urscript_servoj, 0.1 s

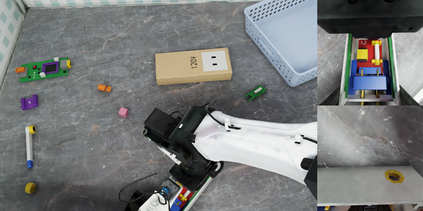R joints 59 115 75 -53 1 6, 184 -11 18, -2 -5 -100, 79 -61 2, 18. L joints -86 75 20 -4 -30 -38, 102 59 33, 52 -40 -75, -61 -79 0, 72. Camera -1 5 713, 47 11 -88, 6 -99 -9
servoj([1.0215, 2.0009, 1.3114, -0.9254, 0.0095, 0.0997]) # right
rq_move(206) # right
servoj([-1.4987, 1.3013, 0.3470, -0.0667, -0.5160, -0.6610]) # left
rq_move(56) # left

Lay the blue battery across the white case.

servoj([1.0267, 1.9605, 1.3562, -1.0058, 0.0134, 0.1076]) # right
rq_move(211) # right
servoj([-1.5053, 1.3014, 0.3453, -0.0892, -0.5056, -0.6751]) # left
rq_move(85) # left
